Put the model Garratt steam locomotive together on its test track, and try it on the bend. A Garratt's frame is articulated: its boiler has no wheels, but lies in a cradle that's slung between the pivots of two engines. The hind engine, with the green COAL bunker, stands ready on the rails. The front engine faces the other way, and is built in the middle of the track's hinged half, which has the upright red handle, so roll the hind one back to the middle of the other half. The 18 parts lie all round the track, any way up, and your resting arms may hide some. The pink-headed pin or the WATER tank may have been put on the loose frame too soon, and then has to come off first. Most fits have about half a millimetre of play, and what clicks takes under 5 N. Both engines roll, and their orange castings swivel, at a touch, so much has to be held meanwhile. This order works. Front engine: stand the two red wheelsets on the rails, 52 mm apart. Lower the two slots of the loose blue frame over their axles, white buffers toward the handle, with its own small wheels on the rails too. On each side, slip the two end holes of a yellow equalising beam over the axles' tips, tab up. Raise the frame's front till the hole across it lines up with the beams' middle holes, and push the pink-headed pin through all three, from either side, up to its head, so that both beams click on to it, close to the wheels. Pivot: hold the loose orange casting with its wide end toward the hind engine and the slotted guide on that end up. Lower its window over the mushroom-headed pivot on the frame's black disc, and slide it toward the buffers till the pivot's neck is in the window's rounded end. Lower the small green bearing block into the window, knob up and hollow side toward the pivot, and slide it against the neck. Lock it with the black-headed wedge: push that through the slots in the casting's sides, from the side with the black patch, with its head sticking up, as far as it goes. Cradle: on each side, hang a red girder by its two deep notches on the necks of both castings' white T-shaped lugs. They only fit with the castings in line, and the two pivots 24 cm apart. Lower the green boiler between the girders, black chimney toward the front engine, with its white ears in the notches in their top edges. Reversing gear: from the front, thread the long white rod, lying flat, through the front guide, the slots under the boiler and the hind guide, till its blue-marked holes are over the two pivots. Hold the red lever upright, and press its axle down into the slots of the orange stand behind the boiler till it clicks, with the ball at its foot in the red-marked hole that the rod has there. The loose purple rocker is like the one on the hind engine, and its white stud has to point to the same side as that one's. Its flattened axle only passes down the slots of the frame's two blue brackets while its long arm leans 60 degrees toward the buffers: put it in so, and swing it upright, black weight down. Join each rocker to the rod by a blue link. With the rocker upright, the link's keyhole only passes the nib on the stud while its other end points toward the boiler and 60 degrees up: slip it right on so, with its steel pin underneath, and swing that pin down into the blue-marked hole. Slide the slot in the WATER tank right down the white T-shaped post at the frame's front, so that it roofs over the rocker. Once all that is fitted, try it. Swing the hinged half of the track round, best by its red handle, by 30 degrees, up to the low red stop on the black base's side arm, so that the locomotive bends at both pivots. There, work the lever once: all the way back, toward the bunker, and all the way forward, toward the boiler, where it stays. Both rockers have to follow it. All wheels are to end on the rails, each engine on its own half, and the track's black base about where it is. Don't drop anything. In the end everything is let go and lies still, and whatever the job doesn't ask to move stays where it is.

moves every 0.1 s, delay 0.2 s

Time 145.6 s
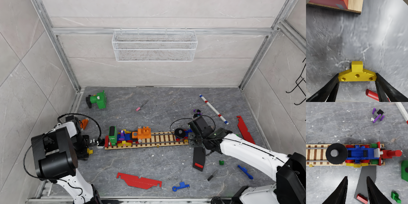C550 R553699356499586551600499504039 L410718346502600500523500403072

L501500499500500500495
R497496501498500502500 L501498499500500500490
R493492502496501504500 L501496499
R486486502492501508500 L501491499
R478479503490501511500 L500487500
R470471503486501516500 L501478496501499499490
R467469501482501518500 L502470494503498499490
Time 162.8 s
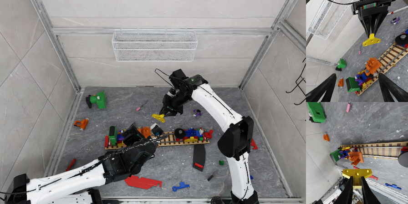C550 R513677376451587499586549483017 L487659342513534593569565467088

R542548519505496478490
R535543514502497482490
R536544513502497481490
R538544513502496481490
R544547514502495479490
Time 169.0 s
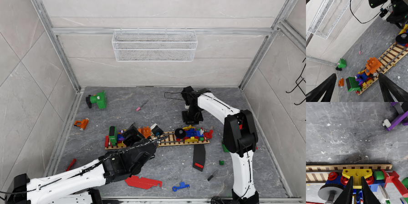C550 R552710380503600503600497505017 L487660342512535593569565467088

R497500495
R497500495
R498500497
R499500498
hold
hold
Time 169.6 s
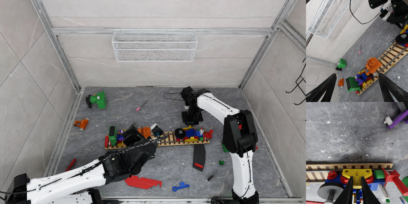C550 R552710379504600501600496505017 L487660342512535593569565467088

hold
hold
R500500501500500501519
R500500501500500501519
R500500501500500501515
hold
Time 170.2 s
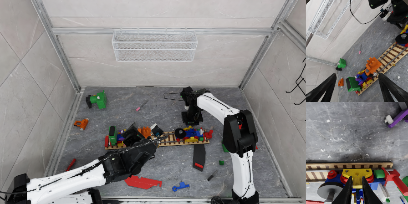C550 R552710379503600501600497505034 L487660342512535593569565467088

hold
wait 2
R500497501 L497500508498500498500
R500493501 L495500517496500497500
R500488501 L493502529493501495500
R500482501 L493503537491501493500
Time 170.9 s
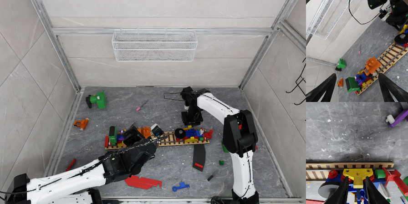C550 R551710379503600500600497505035 L486660343513536592569563465088

R500478502 L497506539490504491500
R500476502 L501508539490506490500
R500477501 L503510538491507489500
R500484501 L507504526494507491500
R500487500 L508504526495507490500
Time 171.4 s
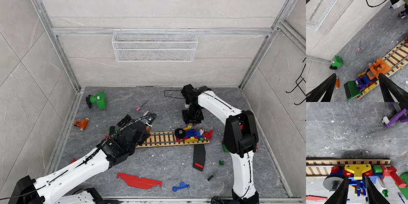C550 R551704379502600501600497505035 L479667359512549586575553459088

R500489500 L506504530495506489500
R500487501 L502508538494505489500
R500489503 L501504530496504491500
R500490502 L504504528497505491500
R500491502 L504504530497505490500
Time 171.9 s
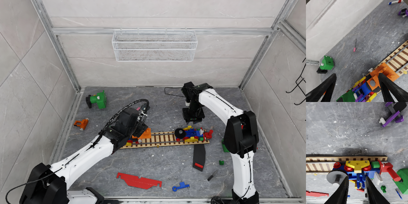C550 R551701379503600500600497505035 L477675371518558579578540452088

R500491502 L503503529497504491500
R499493502 L499508532496503492500
R500494502 L500510533496504491500
R500495502 L499513538495504490500
R500495503 L499508528497504492500
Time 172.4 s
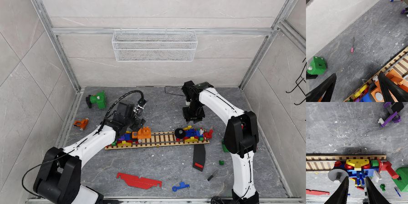C550 R552700378503600500600497505035 L476682381525563573580529448088

R499495503 L501508527498504492500
R499496503 L502509528498504492500
R500498502 L500515536496504491500
L497511528497503493500
L497513526497503493500
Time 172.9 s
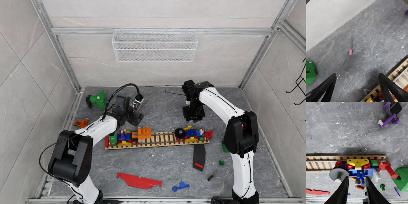C550 R551699379502600501600498505035 L474691392531568567581518445088

L499514526497504493500
L499518531496504492500
L497516524497503494500
L497513518497503495500
L500509515498503495500
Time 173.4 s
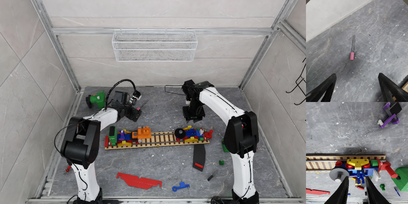C550 R551699379502600501600498505035 L471701402536571561582507443088

L500508516499503495500
L497510513498502496500
L497509510498502497500
L498505509499502497500
L499504508499502497500
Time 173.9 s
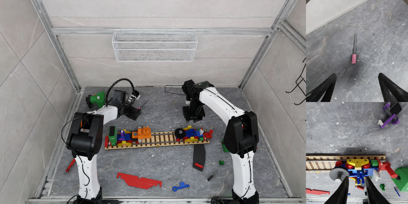C550 R551699379502600501600498506035 L471707407539571558581503442088

L498505507499502497500
L497507507499502497500
L497507506499501498500
L497505506
L498501506
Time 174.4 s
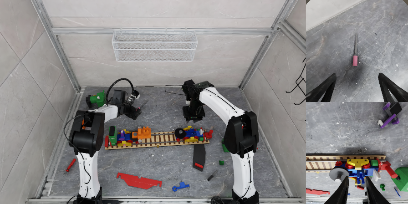C550 R551699379502600501600498506035 L471710409541572557581500442088

L498498505
L498497505
L498498504
L498497505
L498498504
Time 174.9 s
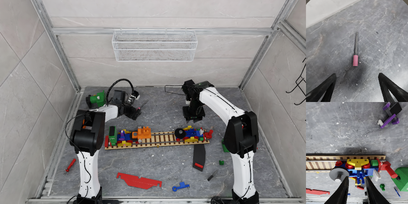C550 R551699379502600501600498506035 L471710409541572556581500442088

L499499502
hold
hold
hold
hold
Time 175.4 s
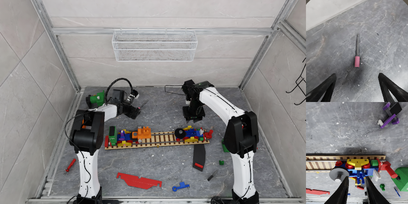C550 R551699379502600501600498506035 L470710410542571557581499441088

hold
L502502500499501500460
L503503500499502500460
L503504501499503500461
L503505501499503500481
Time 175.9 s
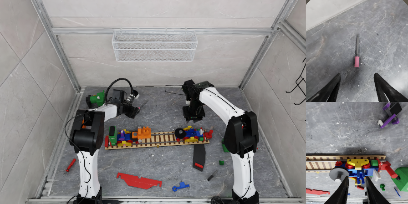C550 R551699379502600501600498506035 L470710410543571556580499440049

L503505502498503500490
L502506503
L504506504
L505507503498501500500
L506510504
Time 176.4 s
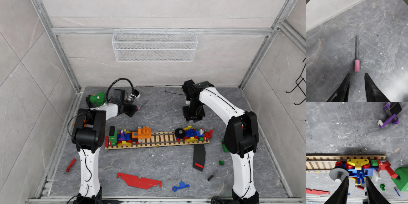C550 R551699379502600501600498506035 L472712413545570556578499438031

L507512504
L506511504
L505508503
L506505502
L507504503
